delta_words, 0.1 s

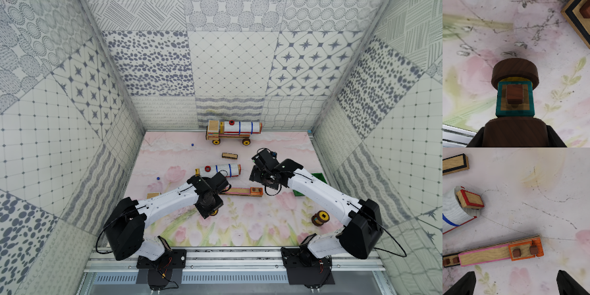R 189 732 407, -4 90 43, 94 18 -29, 76. L -36 803 288, 15 99 4, 79 -14 60, 51. Camera 894, 0 78 63, 100 0 0

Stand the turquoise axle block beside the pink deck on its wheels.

R right 0 open 1 L left 10 up 5 away 13 tipaway 14 cw 3 tipleft 6 close 40
